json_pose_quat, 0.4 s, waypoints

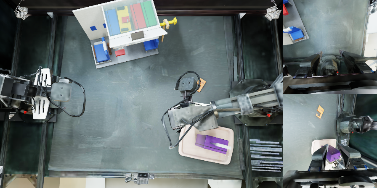R -60 -207 171, 16 -58 -80, -1 -81 58, 32. L -16 278 204, 1 -30 -95, -100 0 -1, 62. Camera -112 0 867, 17 1 -99, 1 -100 -1
{"right": {"position": [-0.060, -0.207, 0.171], "rotation": [0.305, 0.949, 0.020, 0.078], "gripper": 0.032}, "left": {"position": [-0.016, 0.278, 0.204], "rotation": [0.105, 0.700, -0.698, 0.109], "gripper": 0.062}}

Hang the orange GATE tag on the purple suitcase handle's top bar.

{"right": {"position": [-0.021, -0.203, 0.117], "rotation": [0.197, 0.941, -0.153, 0.231], "gripper": 0.039}, "left": {"gripper": 0.063}}
